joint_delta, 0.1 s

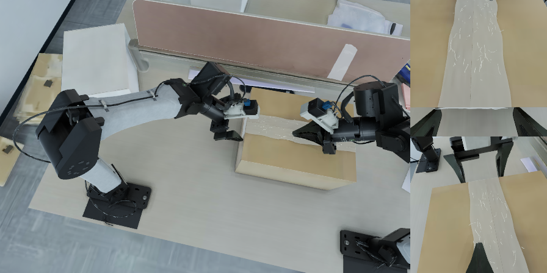R joints 37 86 65 -32 -38 -31, 240 -89 182, 1 78 -63, 99 -10 -10, 0. L joints -40 96 64 -21 35 38, 257 60 131, 2 -76 -65, -100 -1 -2, 89. Camera -36 107 749, 35 8 -93, 21 -98 0

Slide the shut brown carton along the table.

L473538547515490465501
